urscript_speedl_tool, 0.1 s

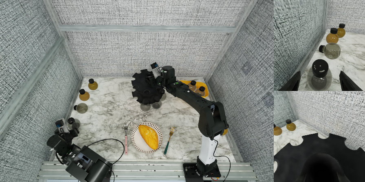R 84 636 644, -61 39 69, 76 1 65, 38. L -418 758 354, -30 22 93, 95 -3 31, 68. Camera 888, 0 77 63, 100 0 0

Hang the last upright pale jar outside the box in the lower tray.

speedl(in_tool([0.000, 0.000, 0.000, 0.00, 0.00, 0.00]), a=5) # right
rq_move(169) # right
speedl(in_tool([-0.012, -0.017, 0.021, 0.04, 0.02, 0.01]), a=5) # left
rq_move(69) # left
